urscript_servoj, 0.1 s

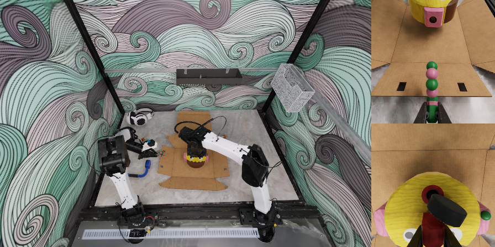R joints 50 119 103 -68 9 53, 296 5 109, 20 -1 -98, -6 -100 0, 22. L joints 15 117 77 -74 50 117, 315 248 79, -7 -81 -58, -100 5 5, 12. Camera -128 62 890, 65 0 -76, -1 -100 -1
servoj([0.8714, 2.0719, 1.8030, -1.1810, 0.1657, 0.9199]) # right
rq_move(192) # right
servoj([0.2536, 2.0402, 1.3421, -1.2928, 0.8773, 2.0365]) # left
rq_move(221) # left

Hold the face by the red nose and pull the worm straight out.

servoj([0.8960, 2.1762, 1.8745, -1.1706, 0.1622, 0.9349]) # right
rq_move(255) # right
servoj([0.2559, 1.9498, 1.4132, -1.4216, 0.8745, 2.0636]) # left
rq_move(255) # left
